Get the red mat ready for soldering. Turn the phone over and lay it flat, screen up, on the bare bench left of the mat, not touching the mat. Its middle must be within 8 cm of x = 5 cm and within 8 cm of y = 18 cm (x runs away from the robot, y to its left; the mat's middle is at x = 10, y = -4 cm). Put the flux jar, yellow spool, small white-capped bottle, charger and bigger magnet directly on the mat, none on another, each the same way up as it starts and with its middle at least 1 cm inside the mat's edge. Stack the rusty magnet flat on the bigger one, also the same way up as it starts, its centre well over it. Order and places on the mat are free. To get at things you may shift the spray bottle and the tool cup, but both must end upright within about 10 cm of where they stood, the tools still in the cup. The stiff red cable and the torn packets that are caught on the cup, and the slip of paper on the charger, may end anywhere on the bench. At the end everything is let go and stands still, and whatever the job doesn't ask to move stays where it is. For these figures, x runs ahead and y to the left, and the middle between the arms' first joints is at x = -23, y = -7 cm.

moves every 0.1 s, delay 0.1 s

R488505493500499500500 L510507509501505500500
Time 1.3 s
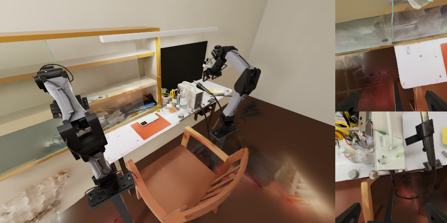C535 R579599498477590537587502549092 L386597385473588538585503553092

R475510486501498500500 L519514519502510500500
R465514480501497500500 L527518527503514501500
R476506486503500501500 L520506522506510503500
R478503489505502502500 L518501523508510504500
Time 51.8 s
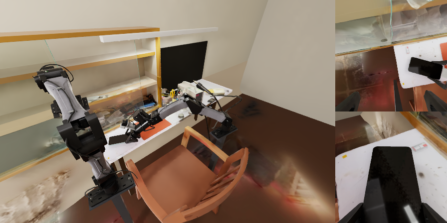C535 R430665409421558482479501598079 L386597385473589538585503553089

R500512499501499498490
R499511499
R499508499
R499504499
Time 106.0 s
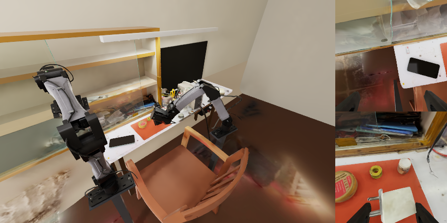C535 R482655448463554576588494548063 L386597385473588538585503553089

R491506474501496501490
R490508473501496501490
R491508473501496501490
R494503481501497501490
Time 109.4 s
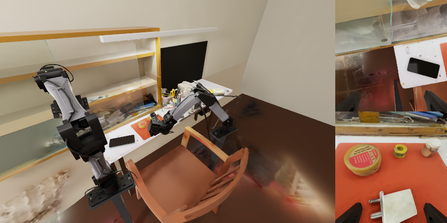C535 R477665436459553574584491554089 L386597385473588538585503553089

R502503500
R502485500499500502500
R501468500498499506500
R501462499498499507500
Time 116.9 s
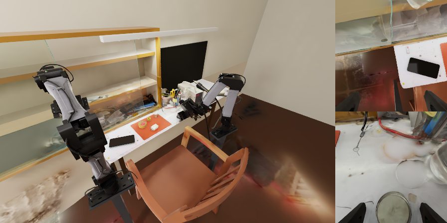C535 R528667475456565562581500558078 L386597385473588538585503553089

R502503499
R502503499
R502502499
R502502499
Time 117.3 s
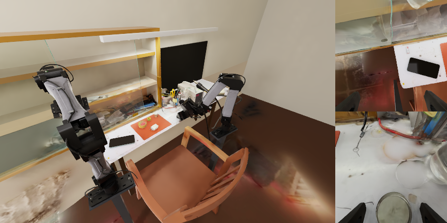C535 R528667475456565562582500558078 L386597385473588538585503553089

hold
hold
hold
R501500500500499500460
R501500500500499500460
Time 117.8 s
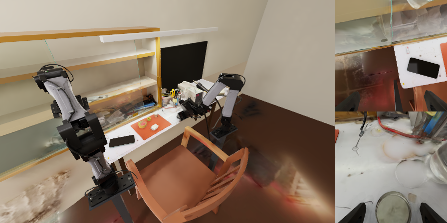C535 R528667475457566562582499558068 L386597385473588538585503553089

R501500499500499500476
R500500499500499500490
R500500499500499500490
R500500499500499500490
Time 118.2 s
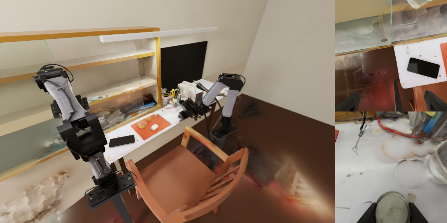C535 R529667475457566562582499558045 L386597385473588538585503553089

R500484499501499506490
R500468499503499511490
R499463499503499513490
R495463501503500513490
R494475501502500509490
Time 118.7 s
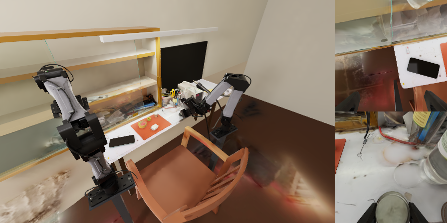C535 R529661474452561563581504558045 L386597385473588538585503553089

R497485500501500506490
R484487493501497504490
R470485487501495503490
R459483483501494503490
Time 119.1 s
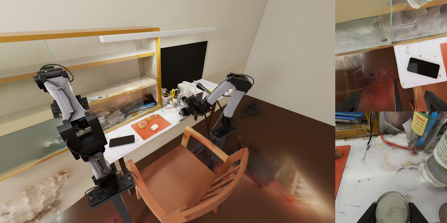C535 R529659474451560563581505559045 L386597385473588538585503553089

R450481481501493503490
R451482481501495503490
R455485483500496502490
R456489481500496501490
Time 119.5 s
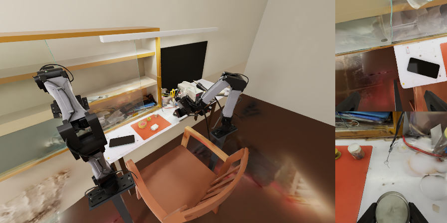C535 R515657468446561557575504566045 L386597385473588538585503553089

R456491481500496501490
R457492480501496501490
R460498481501497502490
R464502483501497502490
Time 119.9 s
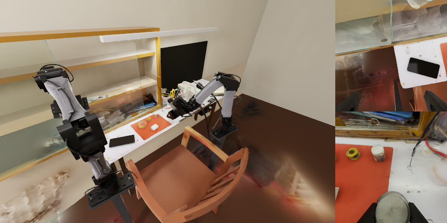C535 R503657461444564553570503571045 L386597385473588538585503553089

R469504485
R472501488501499503490
R478499492501500503490
R483499497501501503490
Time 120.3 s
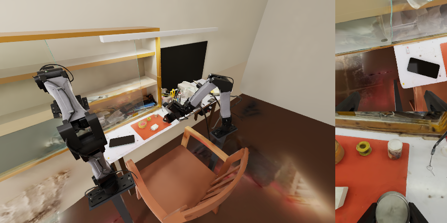C535 R496662457444566550567500574044 L386597385473588538585503553089

R488501499
R489501499501502502490
R489498499501502503490
R488496499501502504490
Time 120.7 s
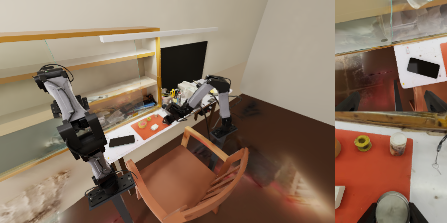C535 R496666456446568550567498574044 L386597385473588538585503553089

R488496499501502504490
R488498499501501503490
R488498499501501503490
R489498499501501503490
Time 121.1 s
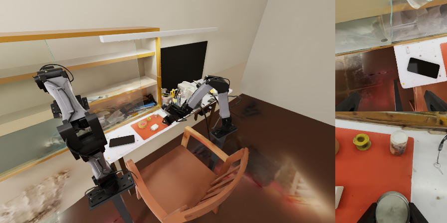C535 R495667456446568550567498574044 L386597385473588538585503553089

R490498499501501503490
R491498499500501503490
R491498498500501503490
R491498499500501503490
R492498499
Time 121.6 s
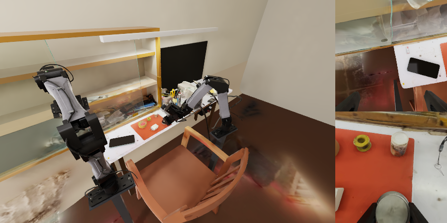C535 R495667457446567551567498574044 L386597385473588538585503553089

R493498498
R494498498
R496498499
R496498499
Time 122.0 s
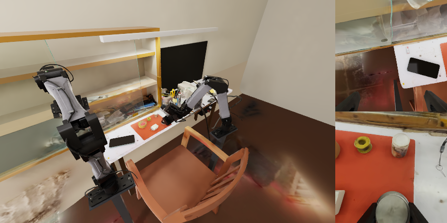C535 R494667457446567551568498573044 L386597385473588538585503553089

R496498499
R497498499
R498498499
R498498499
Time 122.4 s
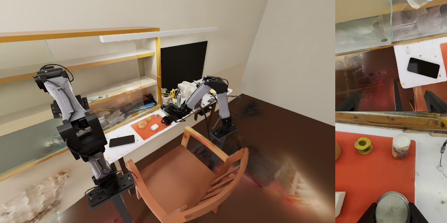C535 R493667456446567551568499573044 L386597385473588538585503553089

R498498499
R498498499
R498498499
R498498499
R498498499
R499498499
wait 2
R500499500500500500540
R500499500501500500540
R501500500501500500527
R504503500
